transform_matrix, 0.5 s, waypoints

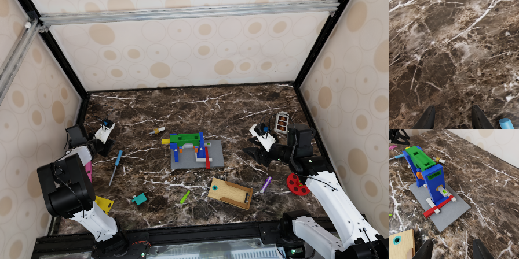R 272 -179 200, 56 65 -51, 76 -66 0, 42. L 419 389 56, 67 -19 -71, -47 -85 -22, 41. Camera -113 46 927, 54 -4 -84, -7 -100 0
right matrix: 0.336 0.755 0.562 0.272 0.388 -0.655 0.648 -0.179 0.858 0.000 -0.513 0.200; gripper: 0.042
left matrix: 0.569 -0.472 0.673 0.419 -0.484 -0.854 -0.191 0.389 0.665 -0.217 -0.714 0.056; gripper: 0.041

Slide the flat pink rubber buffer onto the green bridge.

right matrix: 0.336 0.756 0.561 0.272 0.390 -0.654 0.648 -0.179 0.858 0.001 -0.514 0.200
left matrix: 0.978 0.047 0.204 0.312 0.052 -0.999 -0.016 0.456 0.203 0.026 -0.979 0.058; gripper: 0.047
